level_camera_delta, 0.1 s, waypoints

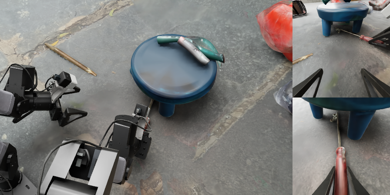R -19 841 458, 26 64 72, 93 3 -36, 26. L -206 808 550, 83 46 30, 34 0 -94, 92. Camera 856, 0 82 57, 100 0 0

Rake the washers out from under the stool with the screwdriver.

R507502479497463503474 L500500500500500500500
